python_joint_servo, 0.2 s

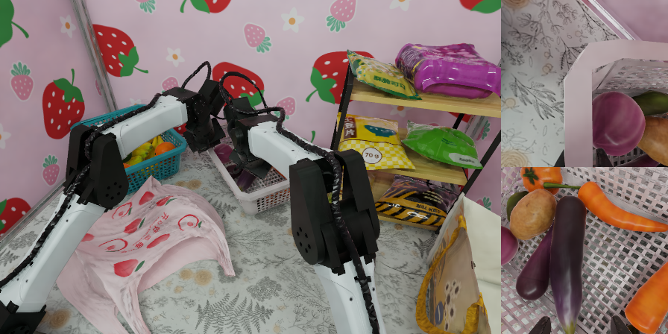R joints 35 132 118 -42 19 49, 504 -15 112, 62 4 -79, -26 -93 -25, 44. L joints -20 148 146 -59 -19 -58, 584 148 95, 53 14 -83, 60 -76 26, 18. Camera -106 -143 615, 75 18 -63, 23 -97 0
right.servo_j([0.608, 2.303, 2.059, -0.738, 0.329, 0.863])
right.gripper.move(0.044)
left.servo_j([-0.354, 2.589, 2.550, -1.031, -0.323, -1.008])
left.gripper.move(0.018)

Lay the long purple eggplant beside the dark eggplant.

right.servo_j([0.616, 2.351, 2.123, -0.722, 0.368, 0.889])
left.gripper.move(0.013)
